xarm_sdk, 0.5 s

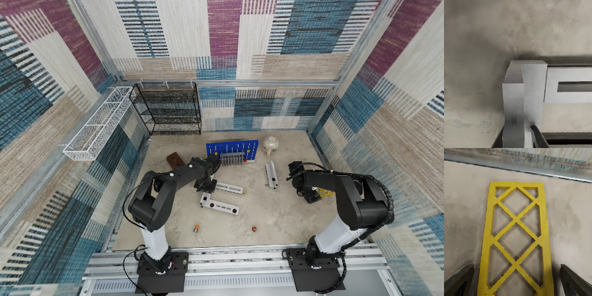R 286 -415 17, 11 -67 -73, -99 -17 1, 90. L 297 135 29, 1 0 -100, -28 -96 0, 26. Camera -46 56 799, 63 -1 -77, -3 -100 -1
right.set_servo_cartesian([285.5, -414.6, 16.5, 179.4, -42.8, -79.9])
right.set_gripper_position(830)
left.set_servo_cartesian([296.8, 135.2, 29.1, -179.7, -0.8, -16.3])
left.set_gripper_position(238)

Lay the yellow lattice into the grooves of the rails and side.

right.set_servo_cartesian([286.1, -413.5, 10.8, 180.4, -42.9, -79.9])
right.set_gripper_position(839)
left.set_servo_cartesian([295.0, 136.0, 22.1, -179.8, -0.1, -16.0])
